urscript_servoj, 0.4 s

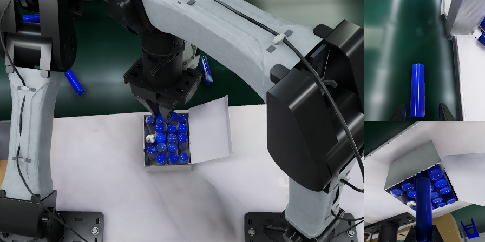R joints 44 109 94 -88 -16 68, 185 15 128, -36 4 -93, -41 -90 12, 17. L joints -8 154 133 -82 -49 -108, 480 290 19, -5 76 -64, 100 7 2, 38. Camera -21 -26 685, 33 2 -94, 1 -100 -2
servoj([0.7689, 1.9097, 1.6329, -1.5345, -0.2842, 1.1818]) # right
rq_move(208) # right
servoj([-0.1367, 2.6929, 2.3268, -1.4326, -0.8473, -1.8910]) # left
rq_move(151) # left

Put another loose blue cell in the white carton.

servoj([0.7694, 1.9097, 1.6245, -1.5269, -0.2842, 1.1818]) # right
rq_move(246) # right
servoj([-0.1364, 2.6917, 2.2509, -1.3739, -0.8426, -1.8762]) # left
rq_move(150) # left
